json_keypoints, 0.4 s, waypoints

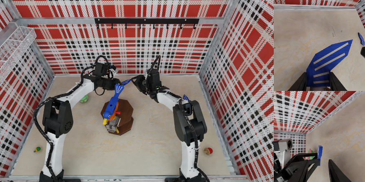R 529 -56 177, 66 64 -40, -4 -50 -87, 36. L 528 36 135, 42 -58 -69, -38 -81 45, 37. Camera -124 -61 876, 64 -1 -77, -1 -100 1
{"right": {"points": [449.6, -132.3, 224.8, 530.3, -42.1, 201.6, 528.1, -70.0, 153.1]}, "left": {"points": [477.3, 105.7, 218.3, 517.2, 12.8, 147.7, 538.7, 58.9, 122.1]}}

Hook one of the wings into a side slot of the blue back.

{"right": {"points": [449.3, -131.3, 224.2, 529.9, -41.3, 200.7, 527.8, -68.7, 152.9]}, "left": {"points": [480.6, 101.3, 225.4, 527.9, 18.2, 152.3, 536.7, 33.7, 143.0]}}
